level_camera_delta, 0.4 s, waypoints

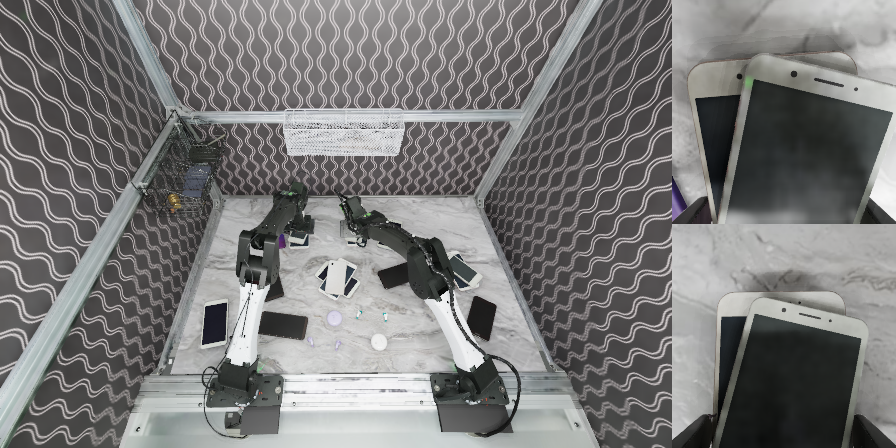R 77 862 656, -2 82 57, 100 1 3, 77. L -142 872 650, 1 97 24, 100 0 -2, 78. Camera 900, 0 78 62, 100 0 0

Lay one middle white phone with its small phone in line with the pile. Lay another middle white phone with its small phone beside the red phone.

R504529491495499497513 L499517499500499500512
